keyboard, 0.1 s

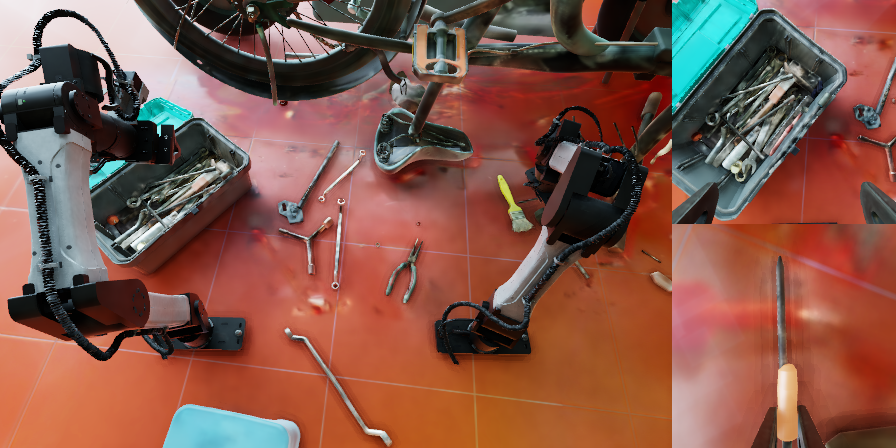R 537 829 503, 44 89 13, 28 0 -96, 13. L -349 547 433, 2 89 46, 100 -1 -4, 94. Camera 860, -1 89 45, 100 1 0

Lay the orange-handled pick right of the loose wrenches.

R> d1 x13
